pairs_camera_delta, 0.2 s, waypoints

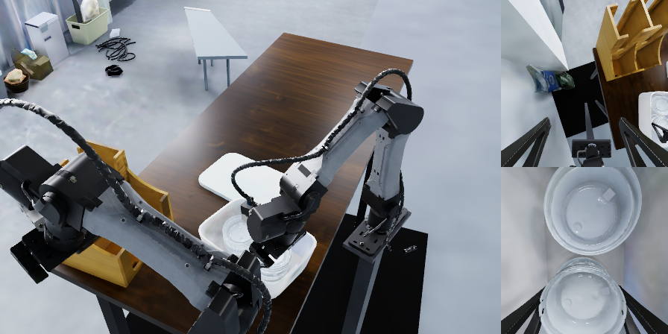R 46 201 1117, -26 60 76, 66 -47 59, 89. L -308 138 777, -37 45 81, 63 -52 58, 93. Camera 939, 0 -76 -65

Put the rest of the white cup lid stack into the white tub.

R: position x=+0 y=+9 z=+14 rotation rx=+2.1 ry=+0.4 rz=-0.4 grip=-6 | L: position x=+0 y=+0 z=+0
